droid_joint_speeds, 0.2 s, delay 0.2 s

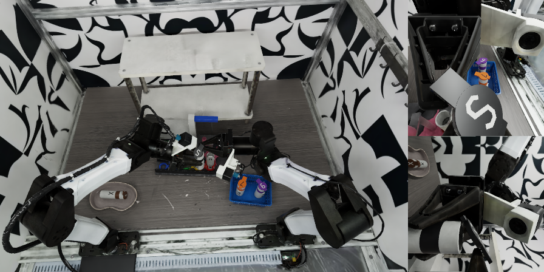R joints 24 75 32 42 -62 -90, 235 -35 265, 7 100 -1, 1 1 100, 0. L joints -36 83 53 -9 57 34, 213 -18 215, -13 -93 -35, -99 14 1, 33. Camera -144 -34 933, 53 -1 -85, -5 -100 -2

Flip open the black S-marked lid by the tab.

[0.21, -0.20, 0.01, -0.29, 0.14, 0.03, 1.00, 0.00, 0.00, 0.00, 0.00, 0.00, 0.00, 0.81]
